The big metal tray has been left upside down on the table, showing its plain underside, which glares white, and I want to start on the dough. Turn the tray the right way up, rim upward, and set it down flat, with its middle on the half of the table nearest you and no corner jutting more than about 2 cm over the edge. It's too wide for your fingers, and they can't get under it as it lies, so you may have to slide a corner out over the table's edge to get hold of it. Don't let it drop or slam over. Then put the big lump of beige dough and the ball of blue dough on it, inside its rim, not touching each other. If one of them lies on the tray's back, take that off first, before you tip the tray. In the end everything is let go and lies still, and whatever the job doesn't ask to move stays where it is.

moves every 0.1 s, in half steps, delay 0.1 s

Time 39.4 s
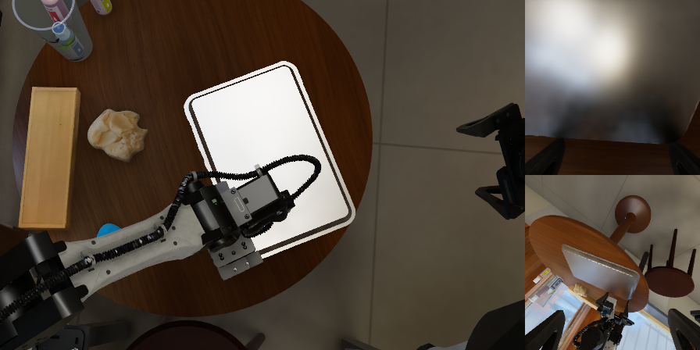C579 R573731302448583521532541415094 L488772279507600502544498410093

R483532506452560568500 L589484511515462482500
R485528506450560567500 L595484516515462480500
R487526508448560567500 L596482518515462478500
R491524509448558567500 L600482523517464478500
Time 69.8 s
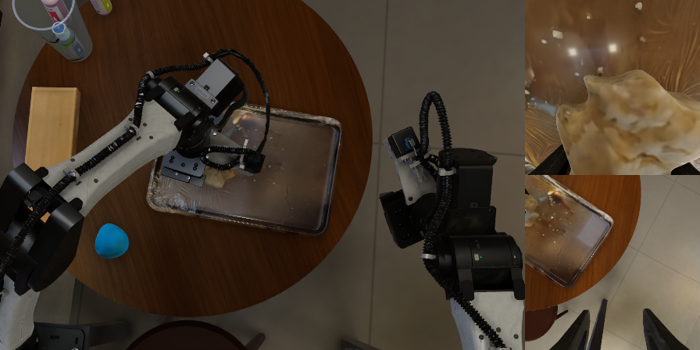C579 R549731291481587545591499541048 L474770311503600496470497405074

L504494503
L504494503502500498514
L502494502502500498514
L502492500502500500509
L496492499
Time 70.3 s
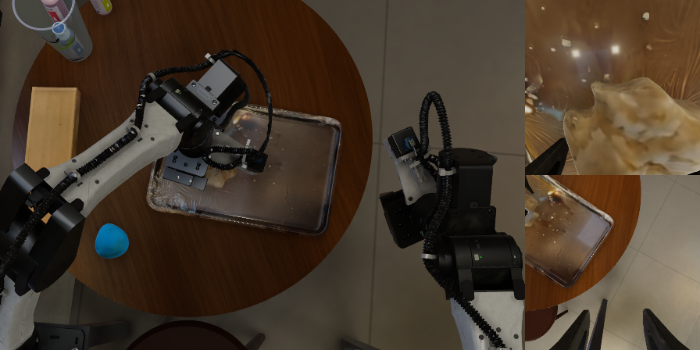C579 R549731291481587545591499541048 L476770312504600498469499405087

L494492499
L492492499
L494492499500500502507
L494492499500500502507
L494494499
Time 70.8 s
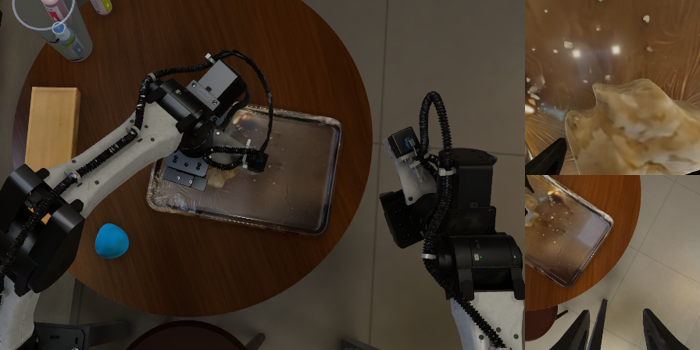C579 R549731291481587545591499541048 L476770312505600498469499405092

L492496497
L492498499
L494498499
L496500499
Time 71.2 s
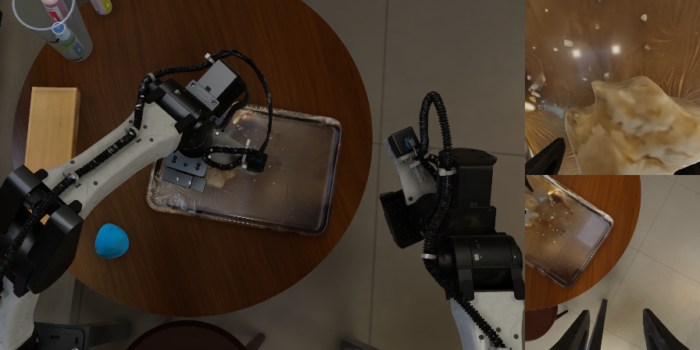C579 R549731291481587545591499541048 L476769312504600498469499405093

hold
hold
hold
L502456502503500496500
L503414505505500495500
